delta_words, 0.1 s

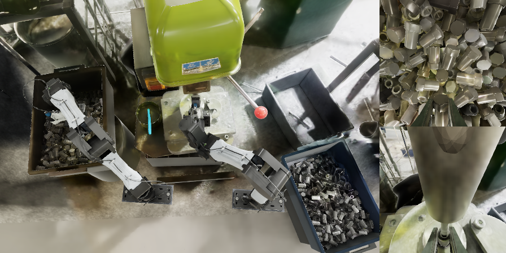R 0 1020 441, 1 33 95, 100 -5 1, 16. L -485 1075 377, -5 98 -20, -6 20 98, 20. Camera 1183, -3 95 32, 100 3 0

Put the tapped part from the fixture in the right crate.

R right 2 up 26 tipaway 3 cw 2 tipleft 2 close 6 L left 2 up 5 away 3 cw 1 tipleft 1 close 5
